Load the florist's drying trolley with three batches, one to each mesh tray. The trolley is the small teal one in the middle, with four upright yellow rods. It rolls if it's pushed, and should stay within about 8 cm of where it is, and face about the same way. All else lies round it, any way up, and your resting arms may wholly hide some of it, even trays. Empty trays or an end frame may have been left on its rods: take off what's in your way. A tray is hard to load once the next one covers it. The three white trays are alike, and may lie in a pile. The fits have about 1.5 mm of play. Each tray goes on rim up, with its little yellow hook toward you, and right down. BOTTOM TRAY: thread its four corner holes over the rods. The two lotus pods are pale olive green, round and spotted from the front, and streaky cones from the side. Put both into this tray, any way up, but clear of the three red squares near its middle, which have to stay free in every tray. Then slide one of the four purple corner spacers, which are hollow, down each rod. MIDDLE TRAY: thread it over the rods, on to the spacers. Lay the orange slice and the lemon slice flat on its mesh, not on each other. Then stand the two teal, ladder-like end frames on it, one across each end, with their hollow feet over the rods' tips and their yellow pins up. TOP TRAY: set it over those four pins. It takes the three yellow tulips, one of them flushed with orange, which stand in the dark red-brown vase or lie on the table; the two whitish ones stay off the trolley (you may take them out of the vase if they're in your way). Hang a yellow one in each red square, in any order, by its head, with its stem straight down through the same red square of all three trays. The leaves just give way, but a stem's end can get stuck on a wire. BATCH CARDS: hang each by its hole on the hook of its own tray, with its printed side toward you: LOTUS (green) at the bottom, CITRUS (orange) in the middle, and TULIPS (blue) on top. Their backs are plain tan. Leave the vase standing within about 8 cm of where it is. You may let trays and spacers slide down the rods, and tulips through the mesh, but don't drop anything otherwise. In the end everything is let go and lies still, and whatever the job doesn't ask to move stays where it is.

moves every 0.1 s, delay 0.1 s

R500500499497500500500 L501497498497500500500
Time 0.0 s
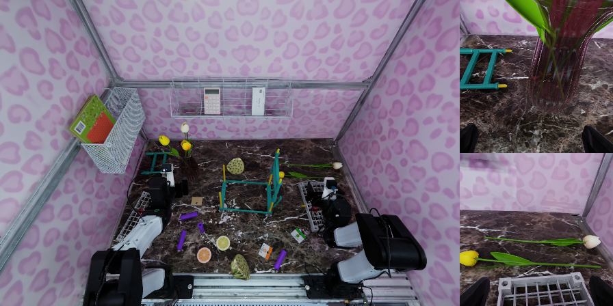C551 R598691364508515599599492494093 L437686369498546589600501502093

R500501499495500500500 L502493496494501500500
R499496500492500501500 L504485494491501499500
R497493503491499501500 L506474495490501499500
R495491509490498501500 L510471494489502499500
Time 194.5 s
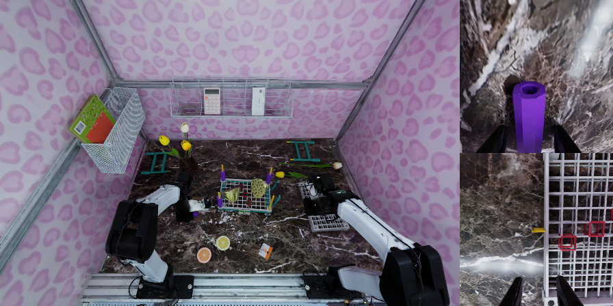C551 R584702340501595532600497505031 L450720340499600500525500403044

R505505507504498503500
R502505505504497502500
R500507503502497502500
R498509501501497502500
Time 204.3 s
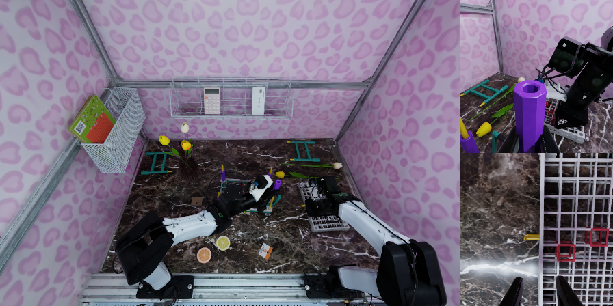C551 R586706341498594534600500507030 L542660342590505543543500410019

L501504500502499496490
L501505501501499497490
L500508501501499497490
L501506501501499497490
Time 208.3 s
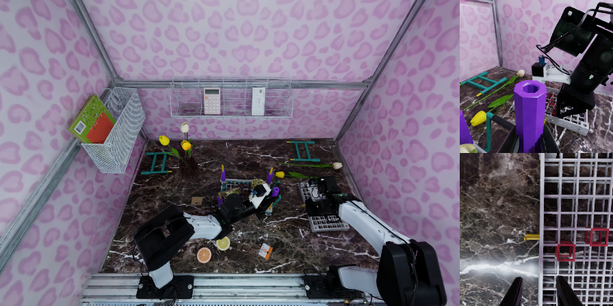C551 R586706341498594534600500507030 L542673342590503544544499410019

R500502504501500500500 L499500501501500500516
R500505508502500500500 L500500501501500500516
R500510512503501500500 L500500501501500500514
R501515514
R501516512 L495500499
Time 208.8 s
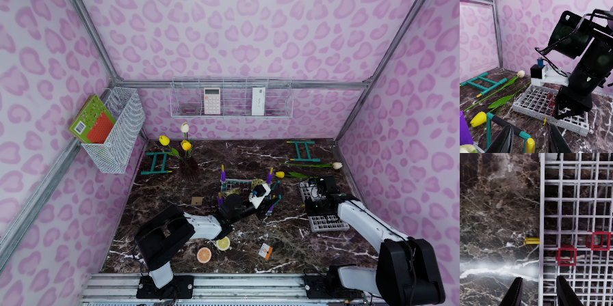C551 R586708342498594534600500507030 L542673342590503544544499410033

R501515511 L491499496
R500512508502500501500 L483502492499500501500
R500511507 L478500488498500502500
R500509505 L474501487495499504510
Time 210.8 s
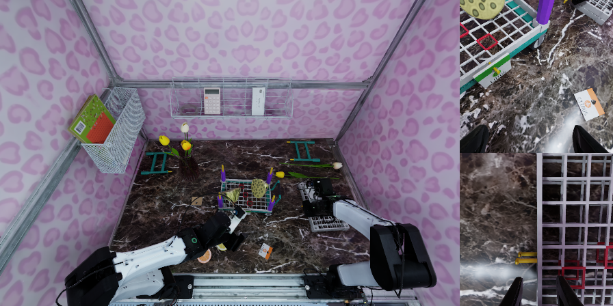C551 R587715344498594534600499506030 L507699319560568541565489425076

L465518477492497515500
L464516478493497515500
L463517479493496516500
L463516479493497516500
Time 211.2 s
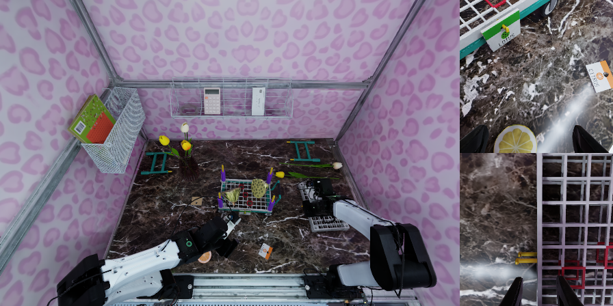C551 R587715344498594534600499506030 L498703314550578539568493427076

L472512484495498512500
L474510486496498510500
L477509486497498509500
L479506487498499507500
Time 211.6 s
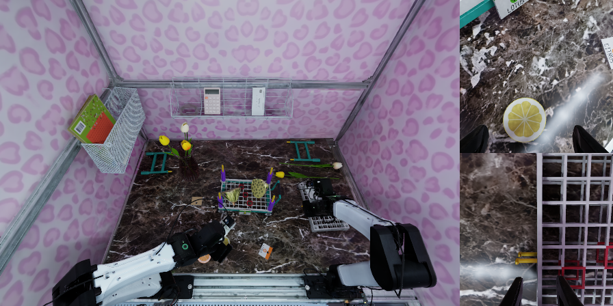C551 R587715344498594534600499506030 L492705310542583537570497429076

L485508492498499506500
L489510496499499504500
L492510497499499504500
L493509497499499503500
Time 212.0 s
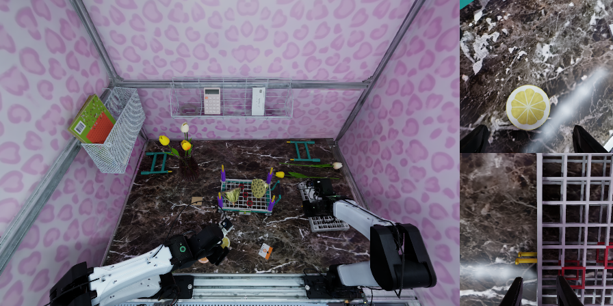C551 R587715344498594534600499506030 L488707308538585536570498429076

L495507499499499503500
L495508499499499503500
L495508499499499503500
L495505499
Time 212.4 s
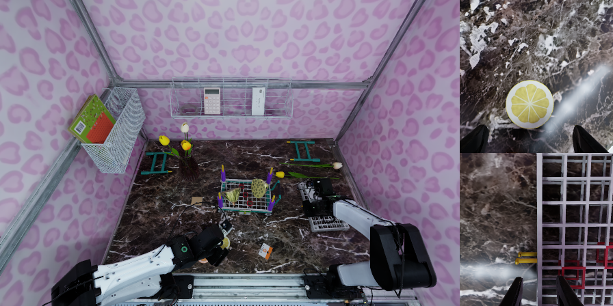C551 R587715344498594534600499506030 L488710308536586535571499429076

L496502499
L497501500
L496501499
L496501499
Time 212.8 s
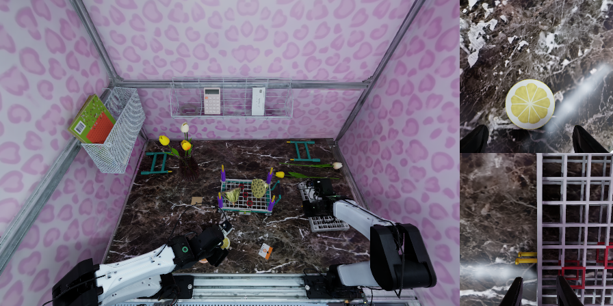C551 R587715344498594534600499506030 L488711308536586535571500429076

L496501499
L496500499
L496500499
L497500498
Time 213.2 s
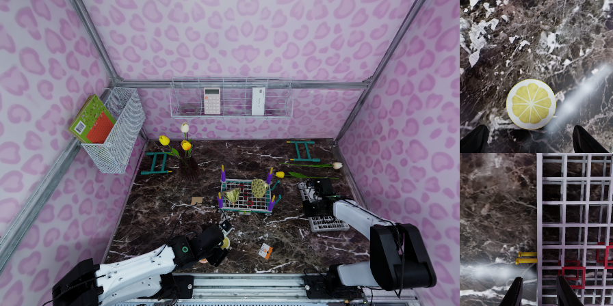C551 R587715344498594534600499506030 L487711308535587536571500429076

L498500499
hold
hold
hold
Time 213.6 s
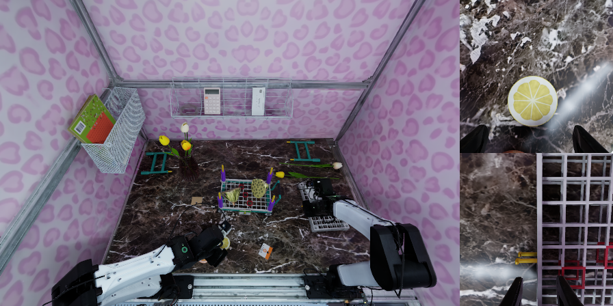C551 R587715344498594534600500506030 L486711308534587535571500430076

hold
hold
R500500500500500500470
R500500501500500500470
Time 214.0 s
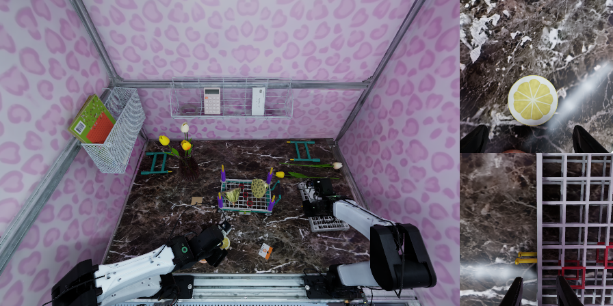C551 R587715344498594534600500506021 L486711308534587535571501430076

R500500500500500500488
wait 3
R501496498
R501493495498500500498
R500485494
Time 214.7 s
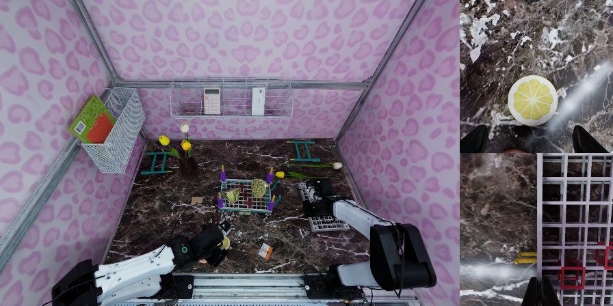C551 R587715344498594533600500506003 L486711308534587535571501430076

R499479494497500500497
R499473500500500500497
R500472504502500500497
R500482502
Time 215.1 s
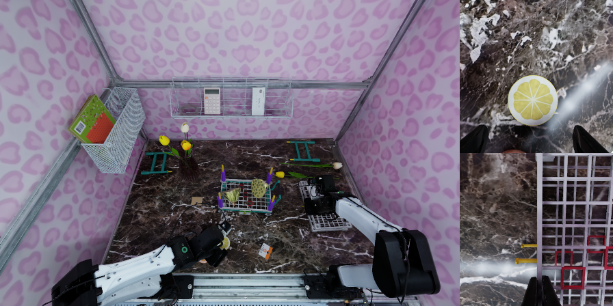C551 R587709344498594533600500506003 L486711308534587535571501430076

R500491499
R500498497
R500499498
hold
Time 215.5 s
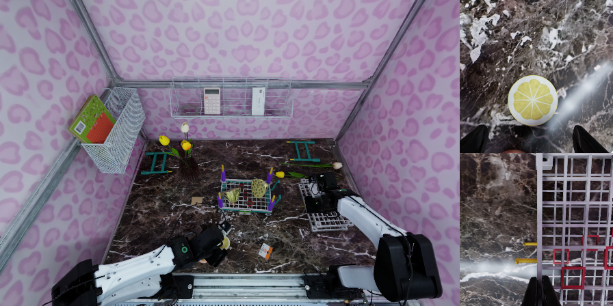C551 R587706344498594533600500506003 L486711308534587535571501430076

R500498501
R500498501
R500498501
hold
hold
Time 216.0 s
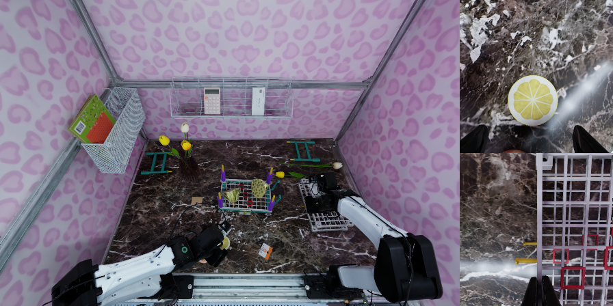C551 R587706344498594533600500506003 L486711308534587535571501430076

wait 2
R498494499502495499497
R496487498504490497497
R493478496507484494497
R491473493508480492497
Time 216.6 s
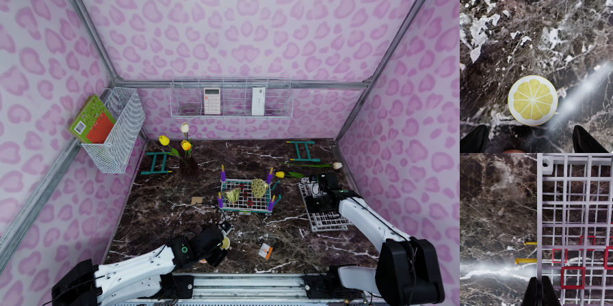C551 R586703344498593536600499509003 L486711308534587535571501430076

R489471491509478491497
R491470491510478490497
R492469490510478489497
R493469490511478488497
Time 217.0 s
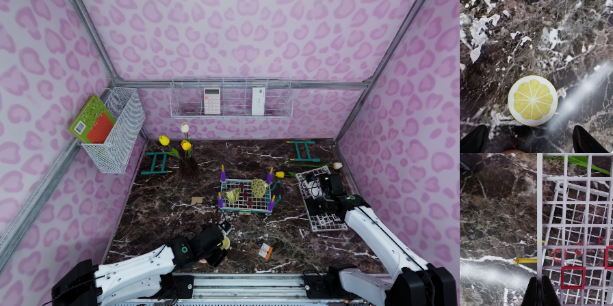C551 R582693342495588547595491528003 L486711308534587535571500430076

R490470489509478489497
R488471489507478490497
R481472493502478492497
R475474497499477493497
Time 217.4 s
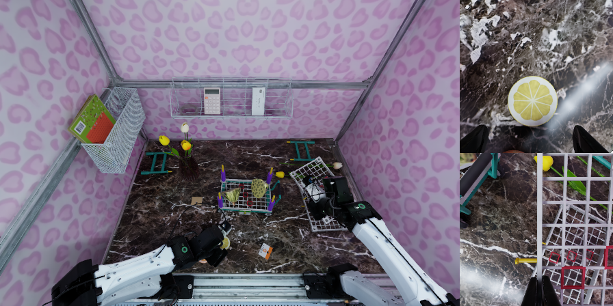C551 R578682339490584554586480546003 L486711308534587535571500430076

R467476502495476495497
R462479505491475496497
R459483505489475496497
R457486503489475497497
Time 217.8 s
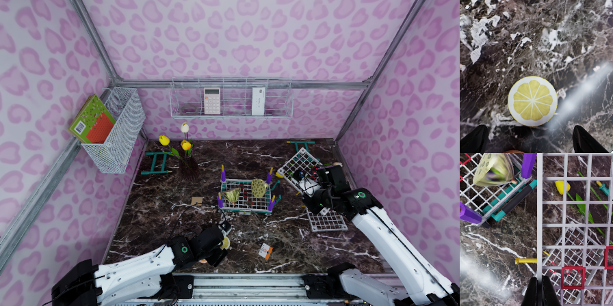C551 R569672341483585549573477565003 L486711308534587535571500430076

R468493498491481498497
R468495496490481498497
R466494496490480498497
R469495498492483498497
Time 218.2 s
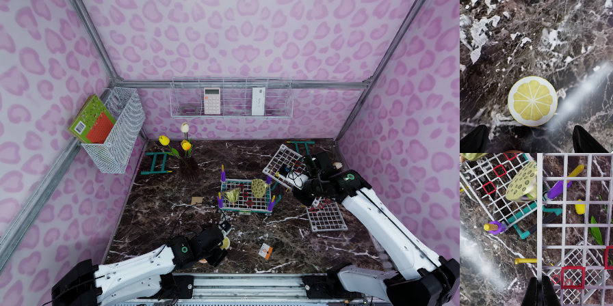C551 R558667343476589539558482579003 L486711308534587535571500430076

R466497497491482498497
R464498493490480498497
R468499495491483498497
R465500492491482499497
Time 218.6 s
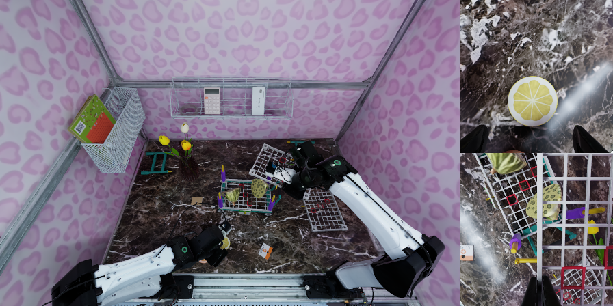C551 R547663344471591529543486589003 L486711308534587535571500430076

R464501489490481498497
R468501491491483499497
R465504490491482499497
R466506488491482499497
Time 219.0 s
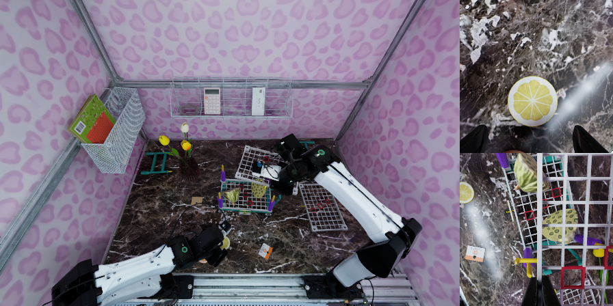C551 R536661344468593519529490595003 L486711308534587535571500430076

R468505490492484499497
R469508492493486500497
R474511494494488500497
R475512495495489500497
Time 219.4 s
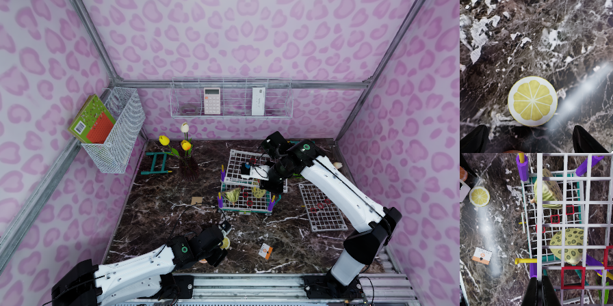C551 R527660343466593511516494599003 L486711308534587535571500430076

R481511496496492500497
R486513496496494500497
R490515497497495500497
R490517497497495500497
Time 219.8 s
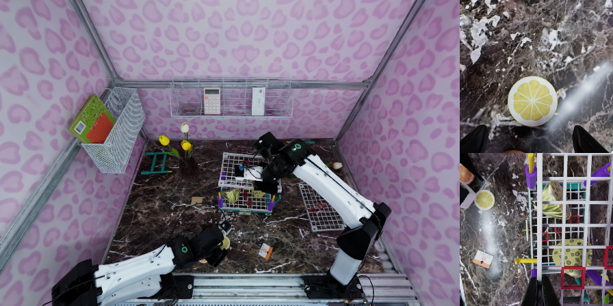C551 R523662342465593508510495599003 L486711308534587535571500430076

R490518497497496500497
R492520496496496500497
R494519495496497499497
R496519494495497499497
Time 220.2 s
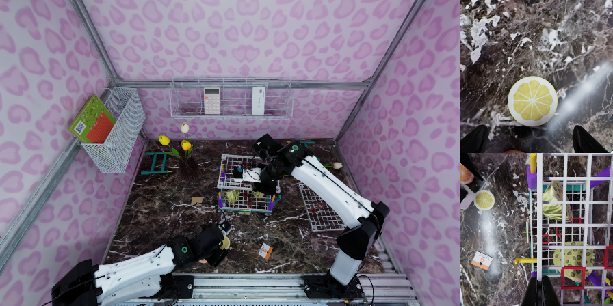C551 R522664342465594507509495600003 L486711308534587535571500430076

R496517494496497499497
R496514495496497500497
R496511495497497500497
R496508496497497501497
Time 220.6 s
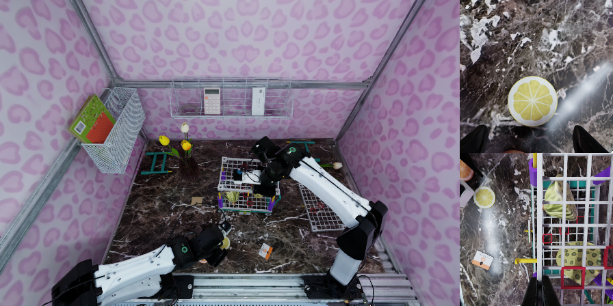C551 R522667342467594506509497600003 L486711308534587535571500430076

R496508495497497500497
R496508495497497500497
R496508495497497500497
R496508496497497500497
R497506497498498500497
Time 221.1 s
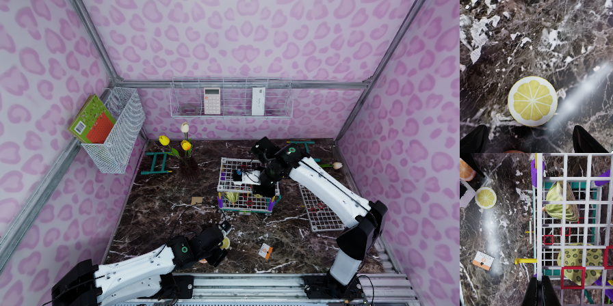C551 R521667341466594505507498600003 L486711308534587535571500430076

R498505499
R499505500
R499503500
R499502501
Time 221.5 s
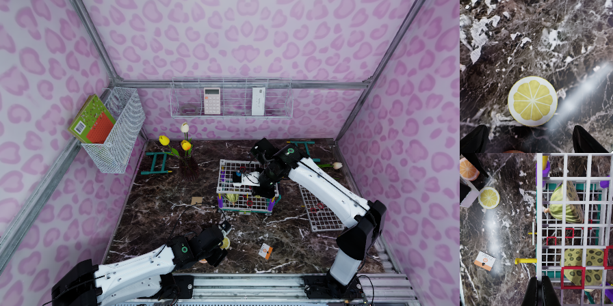C551 R521668340466594503506499600003 L486711308534587535571500430076

hold
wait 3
R500501501
R500502501500501500497
R500505501
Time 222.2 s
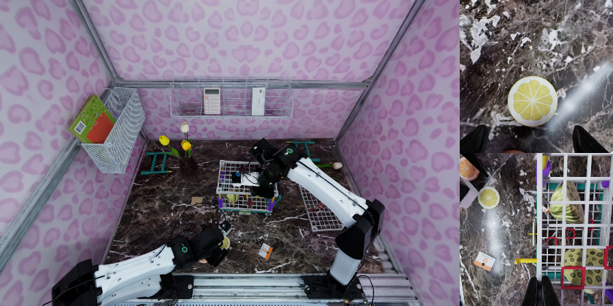C551 R520669340466594503506499600003 L486711308534587535571500430076

R500508501
R500509500
R500508500
R500507501
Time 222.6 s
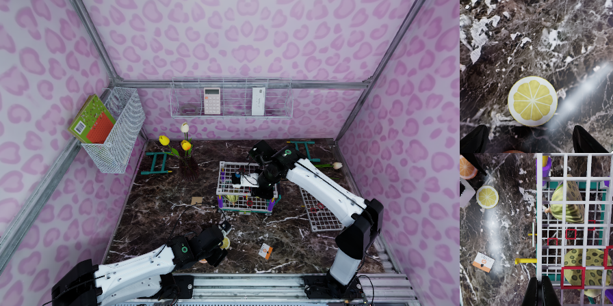C551 R520672341466594502506500600003 L486711308534587535571500430076

R500507501
R500504500
R500504500
R500503500
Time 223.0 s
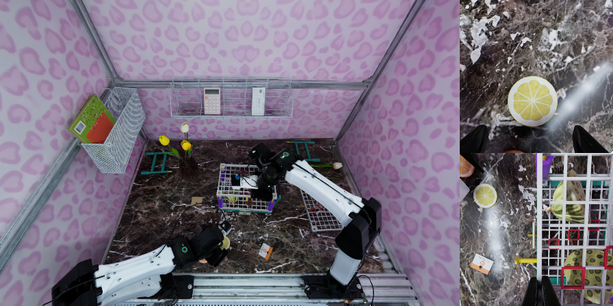C551 R520675341467594501506501600003 L486711308534587535571500430076

R500502500
R500502500
R500502500
R500502500
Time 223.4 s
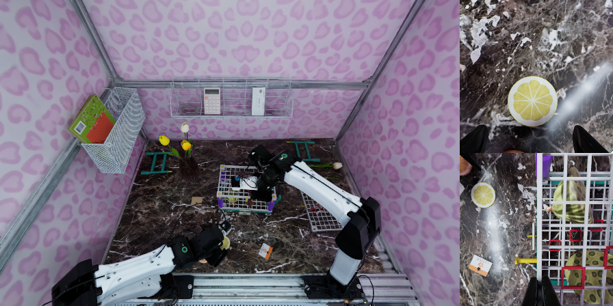C551 R520677341467595501506501600003 L486711308534587535571500430076

R500502500
R500501500
R500501500
R500500500503501502497
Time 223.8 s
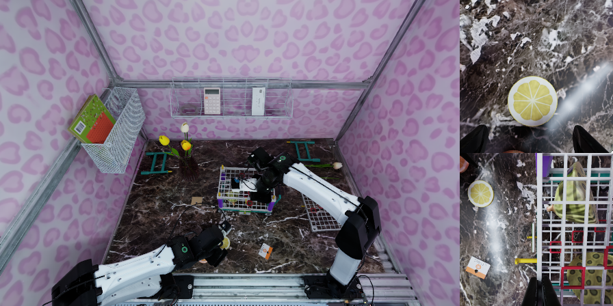C551 R520681341468595501506501600003 L486711308534587535571500430076

R500500500503501502497
R500498500503501502497
R501499499
R501500499
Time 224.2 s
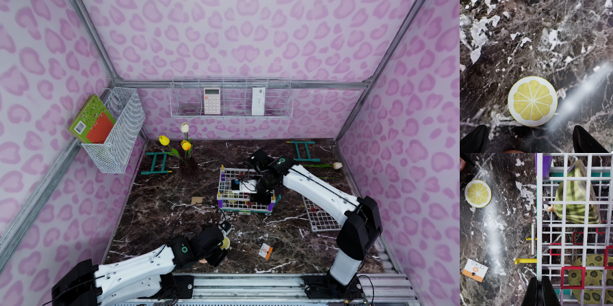C551 R520683341467594502506501600003 L486711308534587535571500430076

hold
R501498499
R501498499
R501498499
